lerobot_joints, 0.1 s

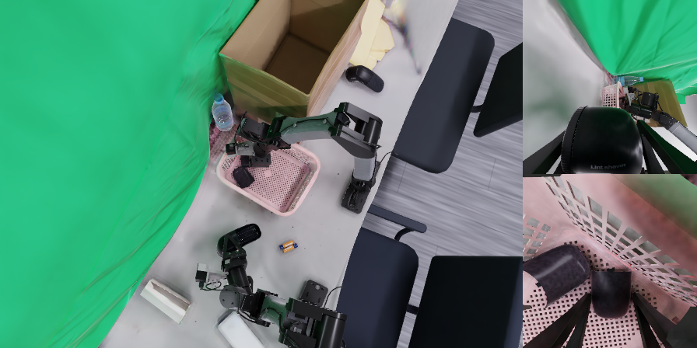R joints 8 105 60 -27 -7 -22, 373 -152 17, 29 17 -94, 51 -86 0, 61. L joints 9 85 12 53 53 -61, 306 149 104, 69 -69 -22, 0 -31 95, 75. Camera 171 189 1200, 12 -25 -96, -90 -44 0
{"right_j1.pos": 8.1, "right_j2.pos": 104.5, "right_j3.pos": 60.4, "right_j4.pos": -26.8, "right_j5.pos": -6.8, "right_j6.pos": -22.2, "right_grip.pos": 66, "left_j1.pos": 9.2, "left_j2.pos": 84.7, "left_j3.pos": 11.7, "left_j4.pos": 53.2, "left_j5.pos": 52.7, "left_j6.pos": -61.0, "left_grip.pos": 82}

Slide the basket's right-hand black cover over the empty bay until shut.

{"right_j1.pos": 8.1, "right_j2.pos": 104.5, "right_j3.pos": 60.4, "right_j4.pos": -26.8, "right_j5.pos": -6.7, "right_j6.pos": -22.2, "right_grip.pos": 60, "left_j1.pos": 9.2, "left_j2.pos": 84.7, "left_j3.pos": 11.7, "left_j4.pos": 53.2, "left_j5.pos": 52.7, "left_j6.pos": -61.0, "left_grip.pos": 38}
